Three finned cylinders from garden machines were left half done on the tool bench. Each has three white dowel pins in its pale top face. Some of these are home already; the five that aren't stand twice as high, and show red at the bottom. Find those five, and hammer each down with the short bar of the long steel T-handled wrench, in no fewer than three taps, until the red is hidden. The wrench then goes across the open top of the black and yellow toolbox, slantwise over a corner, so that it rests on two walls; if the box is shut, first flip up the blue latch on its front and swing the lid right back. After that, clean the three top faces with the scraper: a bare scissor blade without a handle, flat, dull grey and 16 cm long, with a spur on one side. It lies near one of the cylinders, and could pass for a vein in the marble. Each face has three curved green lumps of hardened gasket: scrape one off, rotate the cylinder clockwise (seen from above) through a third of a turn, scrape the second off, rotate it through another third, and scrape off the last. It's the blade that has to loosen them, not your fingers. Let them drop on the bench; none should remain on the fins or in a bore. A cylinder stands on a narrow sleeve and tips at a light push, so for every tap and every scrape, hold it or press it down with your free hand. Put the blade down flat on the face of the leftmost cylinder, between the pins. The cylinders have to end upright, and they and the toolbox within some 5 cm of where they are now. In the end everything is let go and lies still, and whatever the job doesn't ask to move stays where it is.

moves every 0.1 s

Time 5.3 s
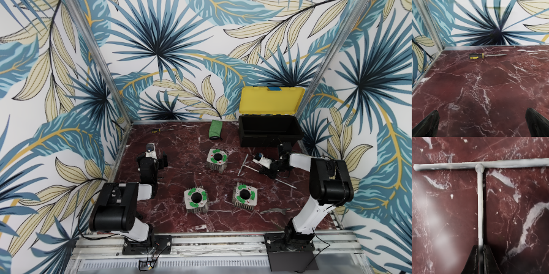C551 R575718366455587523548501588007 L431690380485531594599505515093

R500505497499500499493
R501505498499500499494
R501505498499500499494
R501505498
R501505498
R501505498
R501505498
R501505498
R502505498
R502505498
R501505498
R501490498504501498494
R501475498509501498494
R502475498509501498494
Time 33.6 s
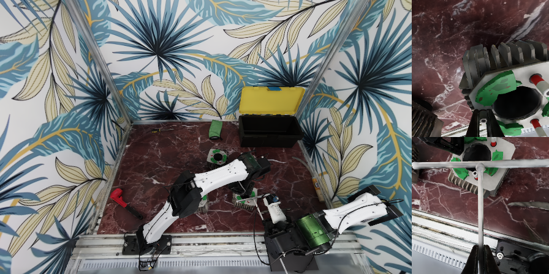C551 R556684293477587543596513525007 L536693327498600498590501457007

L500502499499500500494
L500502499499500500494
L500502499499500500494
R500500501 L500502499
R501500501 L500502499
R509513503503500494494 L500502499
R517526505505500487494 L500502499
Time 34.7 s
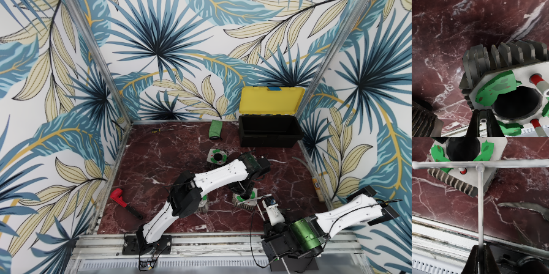C551 R560690294486588546596502527007 L536694327498600498590501457007

R489481498497501511494 L500502499
R489480498497501511494 L500502499
R491483499497501509494 L500502499
R505505502501501497494 L500502499
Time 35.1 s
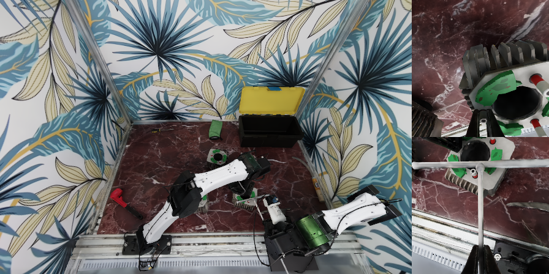C551 R557686293478587543596511527007 L536694327498600498590501456007

R515522505504501488494 L500502499
R515523505504501488494 L500502499
R512516504503501491494 L500502499
R505505502 L500502499
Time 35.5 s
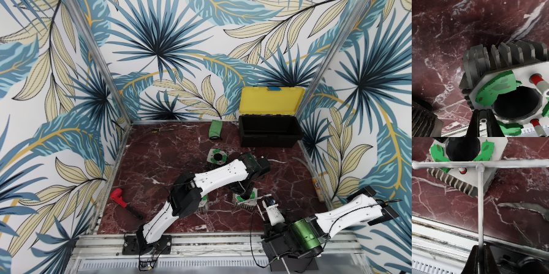C551 R560691294486588546596501527007 L536694327498600498590501456007

R497492500499502504494 L500502499
R490482498497502510494 L500502499
R490481498497502510494 L500502499
R492484499497502508494 L500502499
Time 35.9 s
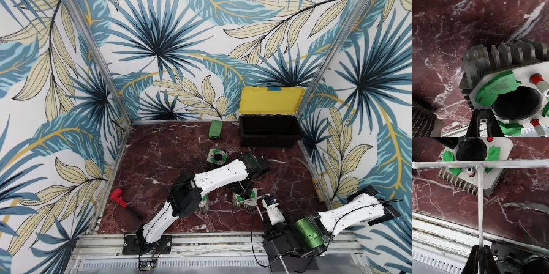C551 R557688294482588545596507527007 L536694327498600498590501456007

R505503502501501499494 L500502499
R513516504503501492494 L500502499
R517523506504501488494 L500502499
R515518505503501490494 L500502499
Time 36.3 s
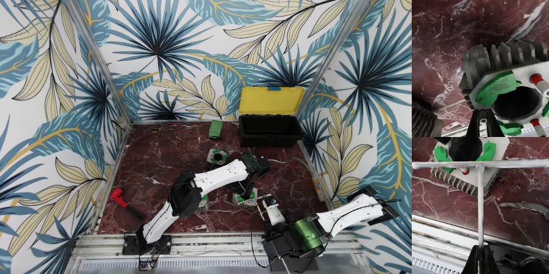C551 R559690294484588545596504527007 L536694327498600498590501456007

R509509503502502495494 L500502499
R502499501500502500494 L500502499
R499495501499502503494 L500502499
R497491500499502504494 L500502499
R495488499498502506494 L500502499
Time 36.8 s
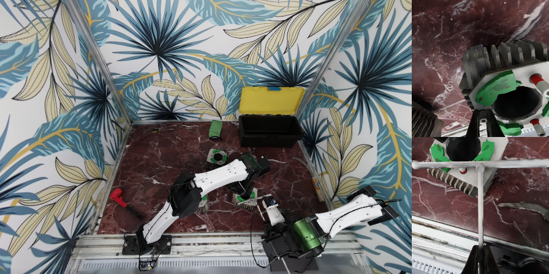C551 R559690294485588546596503527007 L536694327498600498590501456007

R494487499498502506494 L500502499
R495488499498502506494 L500502499
R497491500499502504494 L500502499
R497491500499502504494 L500502499
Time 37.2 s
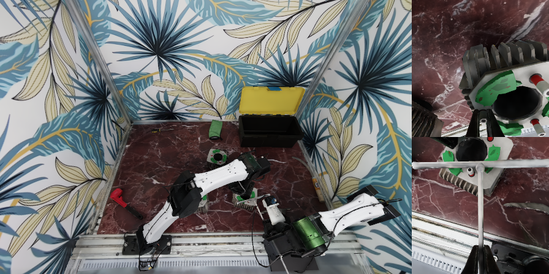C551 R558688293481587544596507527007 L536694327498600498590501456007

R497490500498502505494 L500502499
R497491500498502505494 L500502499
R498493501499502504494 L500502499
R499495501 L500502499
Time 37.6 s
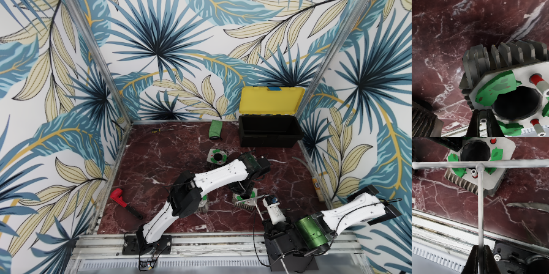C551 R557686293478587543596511527007 L536694327498600498590501456007

R500496501 L500502499
R500496501 L500502499
R500496501 L500502499
R500496501 L500502499
R500498501 L500502499
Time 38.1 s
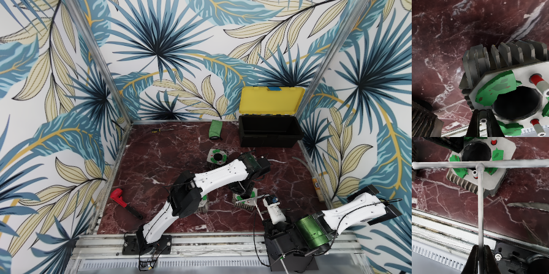C551 R556685293477587543596512527007 L536694327498600498590501456007

L500502499
L500502499
L500502499
R501502501501500498494 L500502499
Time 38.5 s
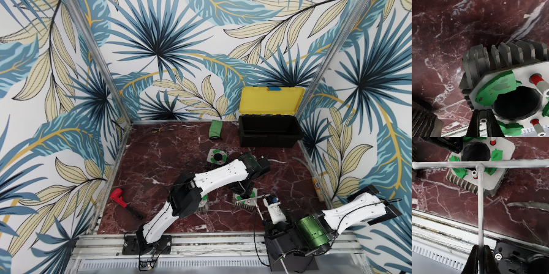C551 R556685293477587543596512526007 L536694327498600498590501456007

R502504502501501496494 L500502499
R511517504503500490494 L500502499
R519528506505500484494 L500502499
R519528505505499485494 L500502499
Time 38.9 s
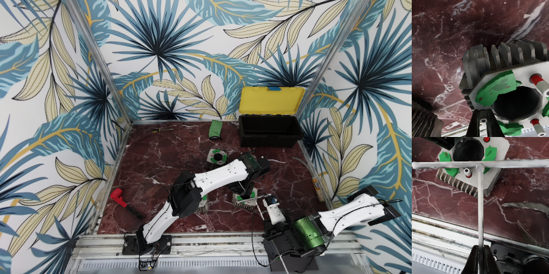C551 R559689294484588546597504526007 L536694327498600498590501456007

R514520504504499489494 L500502499
R507509502502499495494 L500502499
R498496500499500502494 L500502499
R490485497497500507494 L500502499
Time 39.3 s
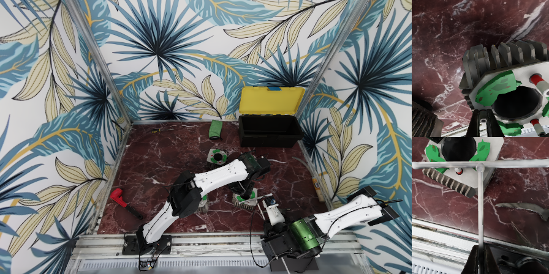C551 R560691294487588547597501526007 L536694327498600498590501456007

R489485497497500508494 L500502499
R492489497498500505494 L500502499
R507510502501499495494 L500502499
R518525505504499487494 L500502499
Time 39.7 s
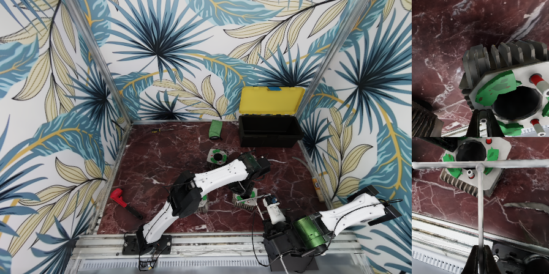C551 R558688294482587545596507525007 L536694327498600498590501456007

R519527505504499486494 L500502499
R515520504503499489494 L500502499
R507510501502499495494 L500502499
R498497498499499501494 L500502499
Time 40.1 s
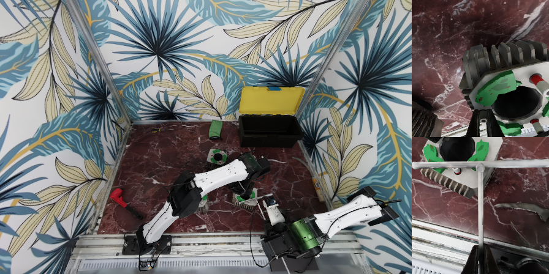C551 R561692295488587547597500525007 L536694327498600498590501456007

R490486497497500506494 L500502499
R490486497497500506494 L500502499
R492489497498500505494 L500502499
R508510501501499495494 L500502499
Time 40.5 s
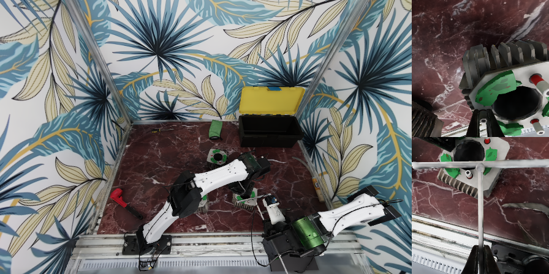C551 R558688294482587545597507525007 L536694327498600498590501456007

R519525504503498488494 L500502499
R519524504503499488494 L500502499
R514518503502499491494 L500502499
R506508501501499495494 L500502499
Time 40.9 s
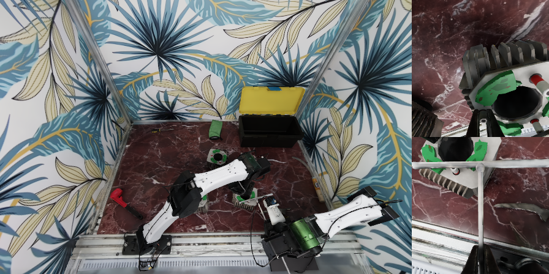C551 R561692295488587547597500525007 L536694327498600498590501456007

R506508501501499495494 L500502499
R506507500501499495494 L500502499
R506507501501499495494 L500502499
R506507500501499496494 L500502499
R506506500500499496494 L500502499
R505505500499500497494 L500502499
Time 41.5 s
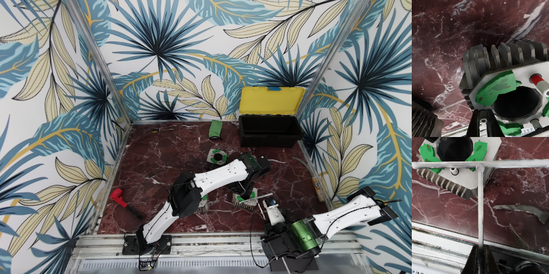C551 R561693296489587549597498526007 L536694327498600498590501456007

R505504499499500497494 L500502499
R504504498498500497494 L500502499
R504503498498500497494 L500502499
R504503498498500497494 L500502499
R504503498 L500502499
R497492497497500503494 L500502499
R491482495495501509494 L500502499
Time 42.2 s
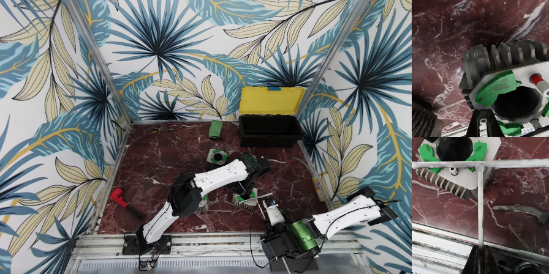C551 R562693296489587549596498526007 L536694327498600498590501456007

R501479496497508509494 L500502499
R512478498499514507494 L500502499
R514479506504520506494 L500502499
R513480512507524506494 L500502499
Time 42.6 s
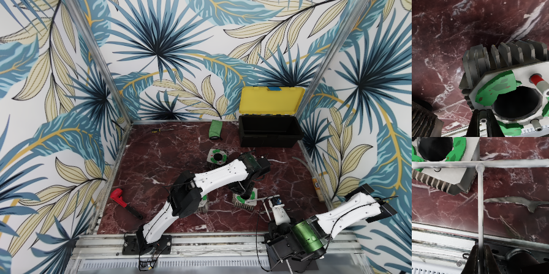C551 R567691294496588547599497515007 L536694327498600498590501456007

R502481515508526506494 L500502499
R492482516507527507494 L500502499
R482485519506526509494 L500502499
R475487521505524510494 L500502499
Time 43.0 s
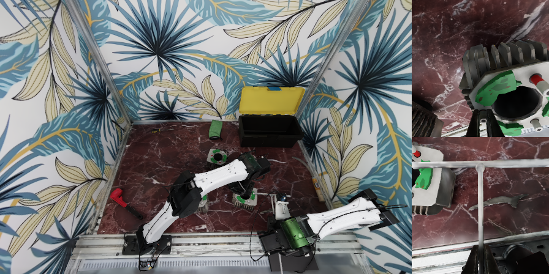C551 R569690298514586549599492486007 L536694327498600498590501456007

R468490518503518513494 L500502499
R464491515503512514494 L500502499
R465491511503506514494 L500502499
R471490509503503513494 L500502499
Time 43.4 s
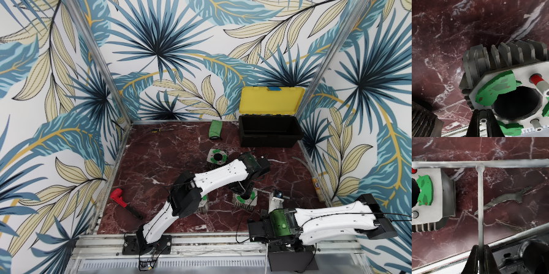C551 R564691301519587545595494470007 L536694327498600498590501456007

R473489508503501512494 L500502499
R475489509503501511494 L500502499
R474489509503501511494 L500502499
R474489509503501511494 L500502499
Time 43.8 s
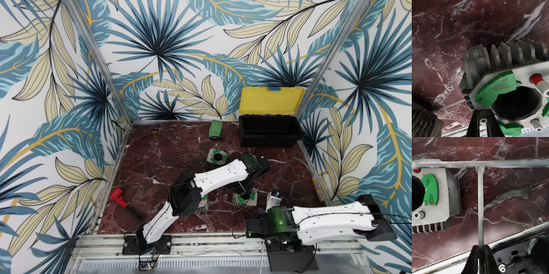C551 R562692301519589543594496468007 L536694327498600498590501456007

R473489509503501511494 L500502499
R472488509503500511494 L500502499
R473487509504499511494 L500502499
R474487509505498512494 L500502499
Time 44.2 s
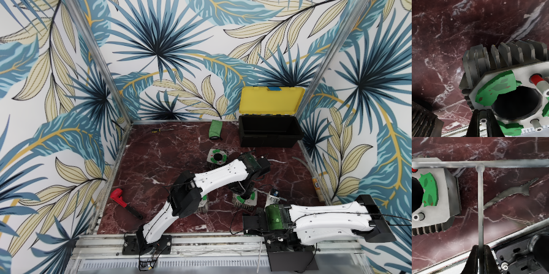C551 R561692301520589540593495465007 L536694327498600498590501456007

R475487509506497512494 L500502499
R475487509506497512494 L500502499
R475487509506497512494 L500502499
R475487509506497512494 L500502499
R476487509506497511494 L500502499
R478487509506497510494 L500502499
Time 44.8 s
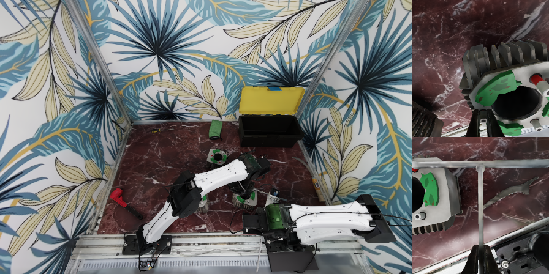C551 R561691301520590539593495464007 L536694327498600498590501456007

R479489509506497510494 L500502499
R479490509506497510494 L500502499
R479490510507497510494 L500502499
R479490510507497510494 L500502499
R479491510507497509494 L500502499
R488493507508498507494 L500502499
R498495504509498504494 L500502499
R506496501511499501494 L500502499
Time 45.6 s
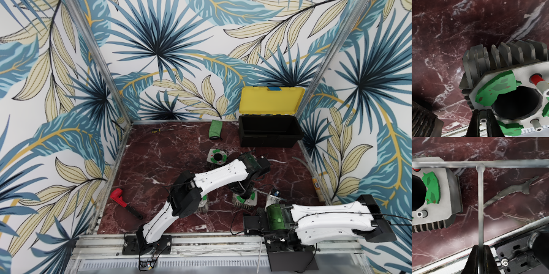C551 R561691300518590540594497465007 L536694327498600498590501456007

R512498501511500498494 L500502499
R516501502511501496494 L500502499
R516492506509503496494 L500502499
R514481509508503497494 L500502499
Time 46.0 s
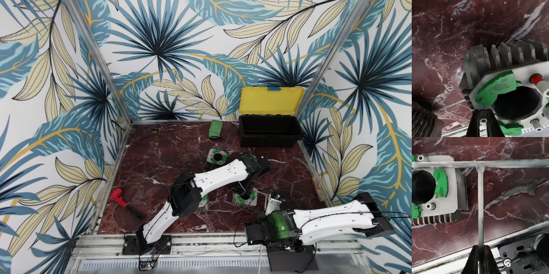C551 R559690299514588546595502469007 L536694327498600498590501456007

R513481509507503497494 L500502499
R513485508506503497494 L500502499
R516493506505503494494 L500502499
R517497505504503494494 L500502499
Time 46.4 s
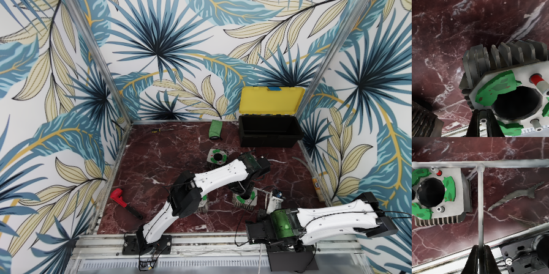C551 R559686300512587548595504469007 L536694327498600498590501456007

R515497505504503494494 L500502499
R515497505504503495494 L500502499
R513498504503503495494 L500502499
R510499503502502496494 L500502499
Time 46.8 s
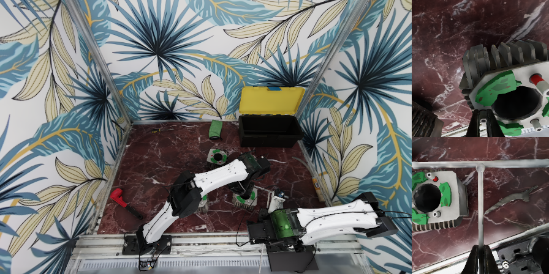C551 R561686301515586549594503467007 L536694327498600498590501456007

R507500501501501497494 L500502499
R505501501 L500502499
R503501500 L500502499
R501502500 L500502499
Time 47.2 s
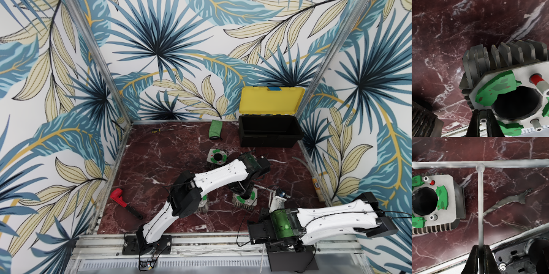C551 R562685302517585550594501466007 L536694327498600498590501456007

L500502499
L500502499
L500502499
L500502499
L500502499
R491500501498499503494 L500502499
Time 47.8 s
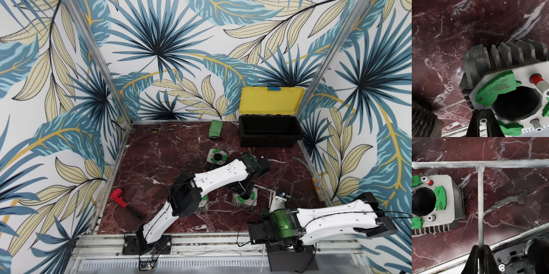C551 R563685302517585550594501466007 L536694327498600498590501456007

R485501502497499505494 L500502499
R480501503496499506494 L500502499
R478501502496498506494 L500502499
R478501501496498506494 L500502499
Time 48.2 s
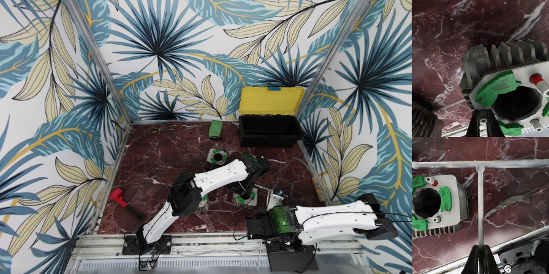C551 R560686303516586549594502466007 L536694327498600498590501456007

R478500500496498507494 L500502499
R479500500496498507494 L500502499
R479500500496498507494 L500502499
R479500499496498507494 L500502499
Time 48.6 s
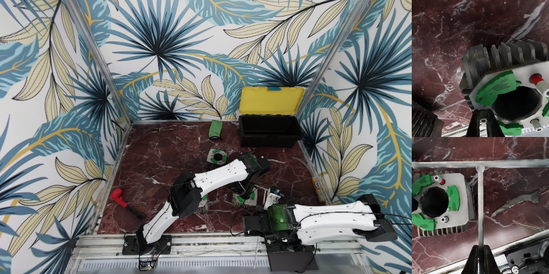C551 R557687304513586549594505467007 L536694327498600498590501456007

R481500499496498507494 L500502499
R484499498496498506494 L500502499
R486499497496499505494 L500502499
R488498496496499504494 L500502499
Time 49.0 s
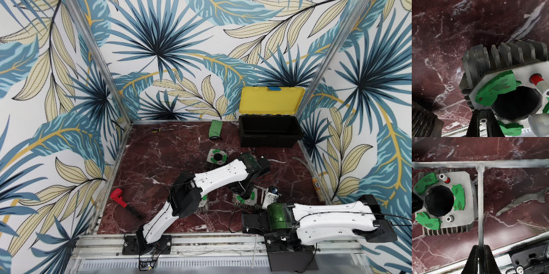C551 R556688305511587548594506467007 L536694327498600498590501456007

R489498496497499504494 L500502499
R489498496497499504494 L500502499
R489498496497499504494 L500502499
R490498497497499504494 L500502499
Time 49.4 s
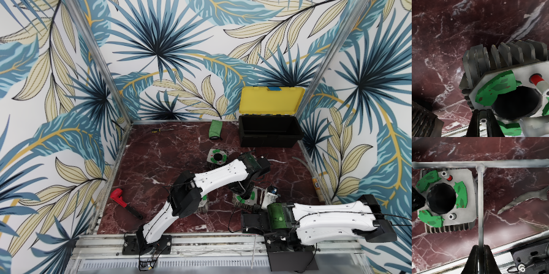C551 R554687304509588547594507467007 L536694327498600498590501456007

R493499498498499503494 L500502499
R497499499 L500502499
R499500499 L500502499
L500502499
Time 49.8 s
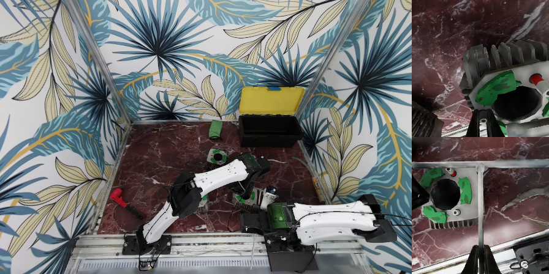C551 R553687304507589545594509468007 L536694327498600498590501456007

L500502499
L500502499
R499494501500501504494 L500502499
R497489502501502507494 L500502499
R505502500500501499494 L500502499
R514519498500499488494 L500502499
R515522498500499486494 L500502499
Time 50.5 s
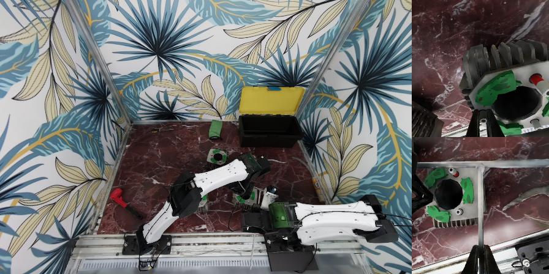C551 R553688304508589545594508468007 L536694327498600498590501456007

R514518499500500489494 L500502499
R502497501501501502494 L500502499
R494484503501502511494 L500502499
R494483503501502511494 L500502499
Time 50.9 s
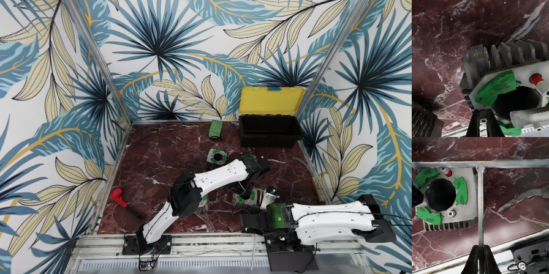C551 R553687304507589545594509468007 L536694327498600498590501456007

R494487503501502508494 L500502499
R506508499500500494494 L500502499
R516526497499498483494 L500502499
R516525497499499484494 L500502499
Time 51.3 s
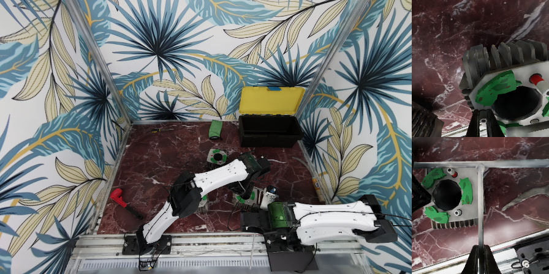C551 R553688304509589545594506467007 L536694327498600498590501456007

R515518498500499489494 L500502499
R502497501501500502494 L500502499
R494484503501501510494 L500502499
R494484503501501510494 L500502499
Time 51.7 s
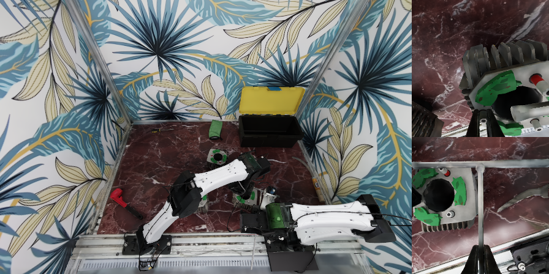C551 R553688304508589545594508467007 L536694327498600498590501456007

R495487502501501508494 L500502499
R506507499500500495494 L500502499
R513519498500499487494 L500502499
R517525497500498483494 L500502499
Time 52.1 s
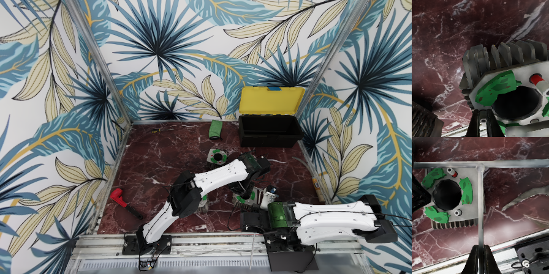C551 R553688304509589545594507467007 L536694327498600498590501456007

R517521498500499487494 L500502499
R512512498500499492494 L500502499
R501496500501500503494 L500502499
R495486502501501510494 L500502499
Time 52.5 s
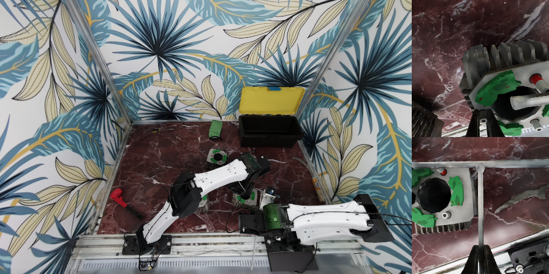C551 R555690304512588545595503468007 L536694327498600498590501456007

R494483502501502511494 L500502499
R493483502501502510494 L500502499
R497492501501501504494 L500502499
R501498501 L500502499
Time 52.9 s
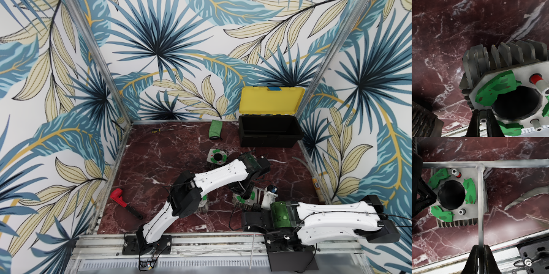C551 R552686304503589546594513468007 L536694327498600498590501456007

R502500501 L500502499
R503500501 L500502499
R502500501 L500502499
R502500501 L500502499
R502500500 L500502499
R502500501 L500502499
R502500501 L500502499
L500502499
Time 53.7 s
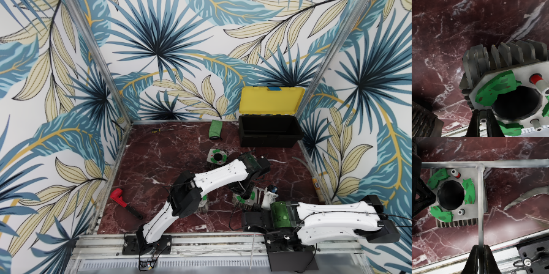C551 R552686304504589546594513467007 L536694327498600498590501456007

L500502499
R503503500500500499494 L500502499
R505505500500500498494 L500502499
R513517498500499490494 L500502499
R520529496499498482494 L500502499
R519527497499498483494 L500502499
R512516498499498489494 L500502499
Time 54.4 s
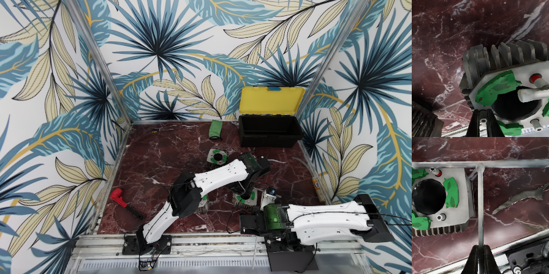C551 R556691304515588545595500467007 L536694327498600498590501456007

R499496500500500503494 L500502499
R492485501500501511494 L500502499
R492485501500501511494 L500502499
R492488500500500508494 L500502499
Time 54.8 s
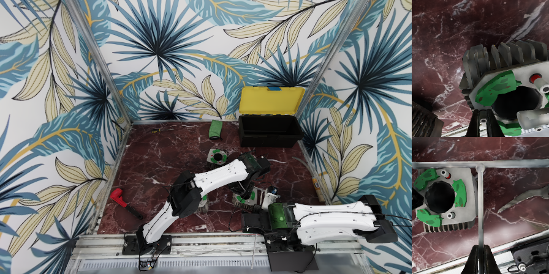C551 R554688304508588546594509467007 L536694327498600498590501456007

R505508498499499494494 L500502499
R515524495498497484494 L500502499
R515523496498498485494 L500502499
R513517497499498489494 L500502499
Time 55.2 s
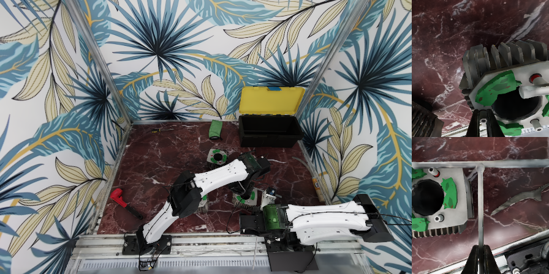C551 R557692304516587546595499467007 L536694327498600498590501456007

R499497499499499503494 L500502499
R491486500499501511494 L500502499
R491486500500501511494 L500502499
R492489499499500508494 L500502499
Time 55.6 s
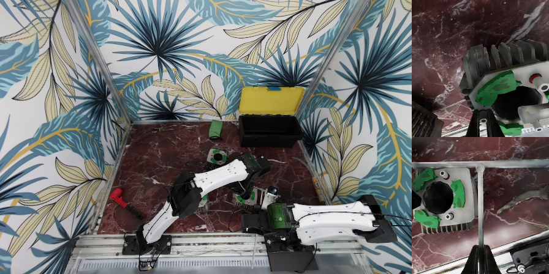C551 R555688304509588546594507467007 L536694327498600498590501456007

R505509497498498494494 L500502499
R515524495498497484494 L500502499
R515523494498497484494 L500502499
R513517496498498489494 L500502499
